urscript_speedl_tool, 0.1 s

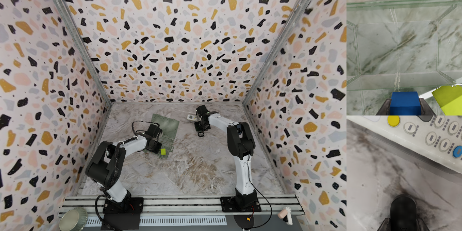R 193 854 603, -7 95 32, 98 1 21, 28. L -114 839 442, 14 94 30, 92 0 -40, 29. Camera 868, 0 76 65, 100 0 0

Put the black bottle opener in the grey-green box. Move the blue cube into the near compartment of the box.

speedl(in_tool([-0.004, -0.009, -0.121, -0.01, -0.08, -0.05]), a=5) # right
rq_move(255) # right
speedl(in_tool([-0.001, 0.006, -0.002, 0.00, 0.00, 0.00]), a=5) # left
rq_move(140) # left
